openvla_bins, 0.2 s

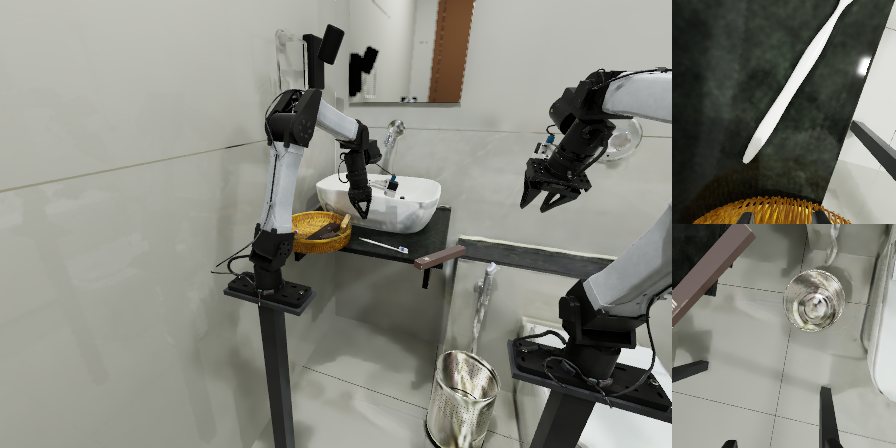R 426 -41 645, -6 68 73, 96 24 -14, 39. L 89 -32 945, 19 91 36, -12 39 -91, 28. Camera 429, 0 -93 -38

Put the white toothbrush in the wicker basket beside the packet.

128 128 128 128 128 128 108 141 135 127 128 154 140 74
